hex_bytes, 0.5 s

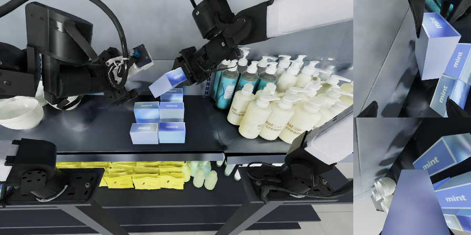R 4 213 437, -61 67 42, 51 74 -45, 40. L -113 180 368, 44 37 82, 42 72 -55, 75. Camera 404, 1 66 75, 100 -1 0

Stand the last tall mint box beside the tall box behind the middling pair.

7EE7B484888E8348E29F688B8748A08188458A82F6
